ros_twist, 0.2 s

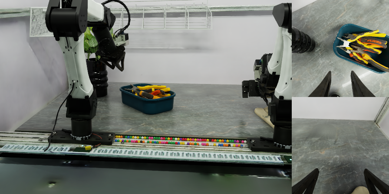R 377 -315 65, 90 3 -43, 3 -100 1, 92. L 317 248 171, 52 -21 -83, -45 -89 -5, 41. Camera -854 29 394, 96 8 -28, 9 -100 0

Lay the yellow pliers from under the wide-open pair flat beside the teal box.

right_twist: {linear: {x: 0.000, y: 0.000, z: 0.000}, angular: {x: 0.00, y: 0.00, z: 0.00}}
right_gripper: {position: 0.092}
left_twist: {linear: {x: -0.016, y: -0.020, z: 0.003}, angular: {x: 0.04, y: 0.12, z: -0.11}}
left_gripper: {position: 0.034}
